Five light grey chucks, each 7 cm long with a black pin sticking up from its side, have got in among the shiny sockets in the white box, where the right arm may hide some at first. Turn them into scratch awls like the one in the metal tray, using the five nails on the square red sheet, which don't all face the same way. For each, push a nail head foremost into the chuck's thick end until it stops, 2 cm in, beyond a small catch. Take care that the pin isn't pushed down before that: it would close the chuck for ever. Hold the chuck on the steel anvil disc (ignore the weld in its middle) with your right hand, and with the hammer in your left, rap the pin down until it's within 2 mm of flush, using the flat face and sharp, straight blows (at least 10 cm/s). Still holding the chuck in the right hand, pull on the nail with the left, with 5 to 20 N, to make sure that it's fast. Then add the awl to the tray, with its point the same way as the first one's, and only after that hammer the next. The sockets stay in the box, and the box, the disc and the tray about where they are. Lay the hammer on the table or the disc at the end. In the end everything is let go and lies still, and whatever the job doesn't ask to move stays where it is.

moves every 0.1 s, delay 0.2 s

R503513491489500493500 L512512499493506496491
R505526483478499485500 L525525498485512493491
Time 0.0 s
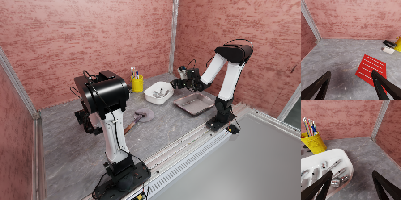C533 R549614485455527585588499547093 L419609397457529585587489548094

R498516478472495482488 L544529497477522492486
R489502476471492482488 L559524498472530494490
R482498474472487482484 L567515501471536497486
R480503470473484482491 L569512501470539499491
R482512467473482480486 L568515497468539499486
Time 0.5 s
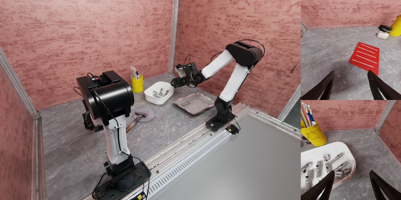C533 R546612482457551574585497552078 L432616399478552583595492530073

R483514466473480479490 L567516494467539500490
R483514468474480478486 L566514493468539500486
R484511468474479478491 L565514492467539500491
R482507470477479480489 L563515495469538501489
R482504472478480481494 L561512498471537501493
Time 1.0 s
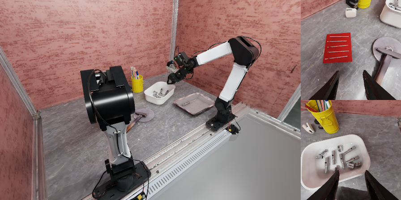C533 R536610475457577547572497570056 L455618406512578562599497485051

R483502481485483486500 L555512503480530502500
R485500488490487491500 L550513506487523502500
R493501491494491494500 L538514501492514501500
R497502492496494496500 L528511499495508500500
R499502492497496497500 L513504500498503500500
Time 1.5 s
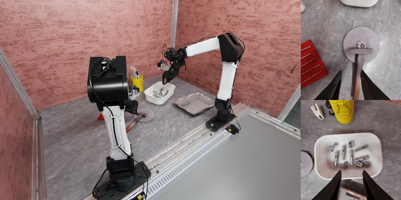C533 R528609472462588528558499581051 L478623411528590534587492451045

R499501493497497498500 L506500501
R498501495498497498500 L503499501
R498500496498497499500 L502499501
R498500497 L503499501
R498500497 L503499501
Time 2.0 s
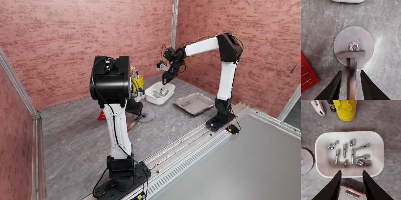C533 R529609471463589526556499583051 L481625411528590532585491449045

L502499501
L501499501
hold
hold
hold
